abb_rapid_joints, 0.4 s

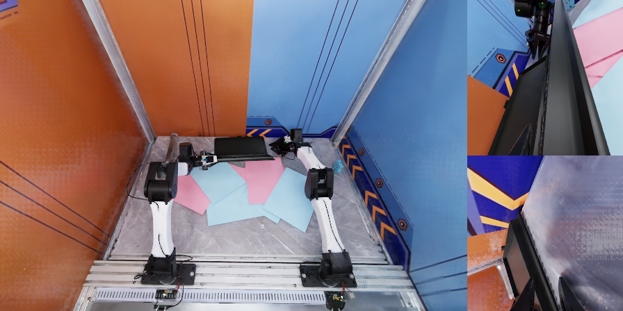R joints 3 167 151 -28 -37 60, 674 -167 21, 55 62 -56, -36 -42 -83, 24. L joints -1 134 83 20 66 68, 522 142 81, 34 -92 -21, -76 -14 -63, 28. Camera -140 54 873, 65 1 -76, 1 -100 0
T_ROB_R: MoveAbsJ [3.1,166.9,150.6,-28.0,-36.8,60.1], vmax, fine, tool0;
T_ROB_R: g_MoveTo 24.4;
T_ROB_L: MoveAbsJ [-1.0,133.7,82.7,20.2,66.1,68.4], vmax, fine, tool0;
T_ROB_L: g_MoveTo 27.6;

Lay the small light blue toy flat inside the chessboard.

T_ROB_R: MoveAbsJ [0.6,163.8,153.0,-32.9,-38.5,51.3], vmax, fine, tool0;
T_ROB_R: g_MoveTo 37.2;
T_ROB_L: MoveAbsJ [-1.1,133.2,82.8,19.4,68.7,67.5], vmax, fine, tool0;
T_ROB_L: g_MoveTo 26.3;
